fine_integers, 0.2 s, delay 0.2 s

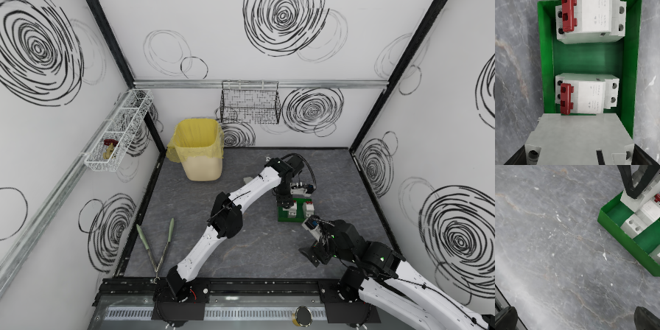R 136 -165 141, 46 47 -76, 71 -70 0, 90. L 335 -109 106, 5 -26 -96, -100 7 -7, 72. Camera -130 64 888, 65 0 -76, 0 -100 0
13634,-16491,14134,-25029,-10495,-9292,9012,33521,-10945,10576,20230,-21867,3428,7239

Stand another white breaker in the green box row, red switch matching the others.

13622,-16485,14126,-25027,-10495,-9286,9030,32670,-9976,11387,20474,-21800,3334,3131
